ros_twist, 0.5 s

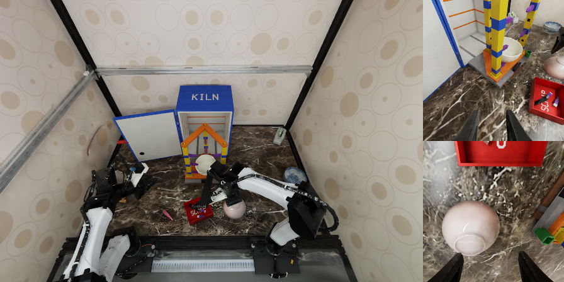R 192 -118 105, 12 -2 -99, 93 35 10, 62. L 231 222 199, 60 -68 -42, -75 -66 0, 32. Camera -145 -36 907, 64 0 -77, -1 -100 0

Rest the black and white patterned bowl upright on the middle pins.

right_twist: {linear: {x: -0.016, y: -0.038, z: -0.010}, angular: {x: 0.00, y: 0.11, z: 0.13}}
right_gripper: {position: 0.095}
left_twist: {linear: {x: 0.000, y: 0.000, z: 0.000}, angular: {x: 0.00, y: 0.00, z: 0.00}}
left_gripper: {position: 0.032}
